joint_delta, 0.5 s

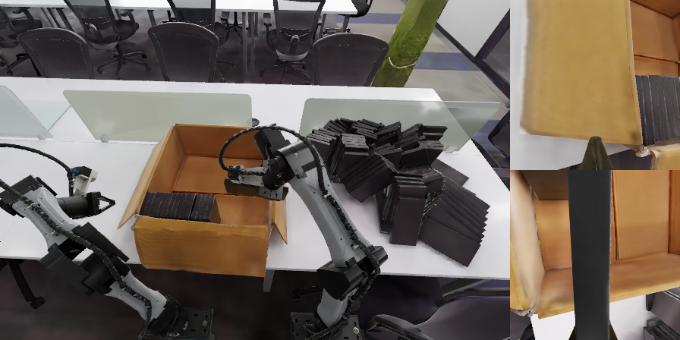R joints 32 102 125 -90 -4 -53, 309 -21 311, 30 26 -92, 95 -10 28, 15. L joints 56 107 106 -88 43 50, 287 455 231, 57 -38 -73, -3 -90 43, 0. Camera -88 -11 890, 63 2 -78, 4 -100 1

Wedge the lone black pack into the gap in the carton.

R542551554488488509485
